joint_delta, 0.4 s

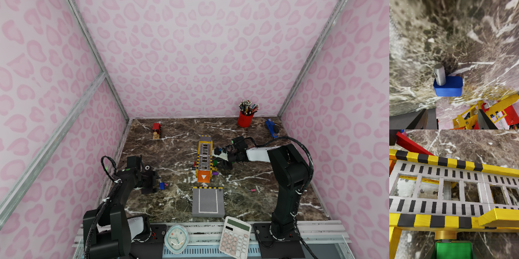R joints 19 113 59 -8 -45 -54, 344 -58 28, 8 78 -63, 99 -11 -1, 38. L joints 10 68 34 -44 28 -86, 212 258 59, 25 -43 -87, 97 12 22, 54. Camera -122 59 876, 65 1 -76, -1 -100 -2

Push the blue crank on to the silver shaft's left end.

R500500500500500500488 L489506467558497471501
